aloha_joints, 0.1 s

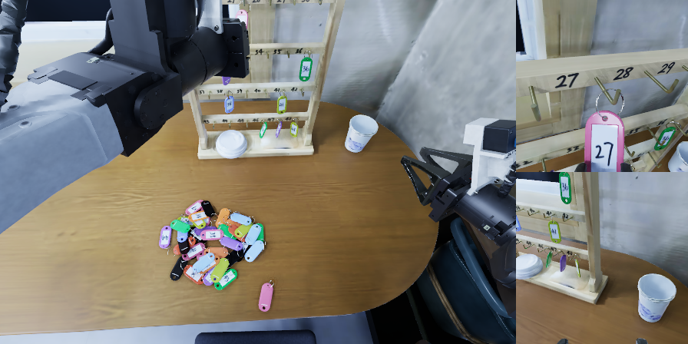R joints -34 56 27 9 -58 -17, 302 -262 220, 89 42 -18, 42 -91 -1, 39. L joints -25 88 77 -4 -2 -10, 452 26 337, 89 -38 -26, -35 -92 16, 20. Camera 55 3 548, 56 -2 -83, -2 -100 1
[-0.435, 1.528, 1.342, -0.070, -0.028, -0.177, 0.22, -0.601, 0.976, 0.469, 0.155, -1.007, -0.290, 0.42]

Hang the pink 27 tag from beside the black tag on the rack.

[-0.435, 1.513, 1.286, 0.037, -0.018, -0.181, 0.18, -0.601, 0.976, 0.469, 0.155, -1.007, -0.290, 0.42]
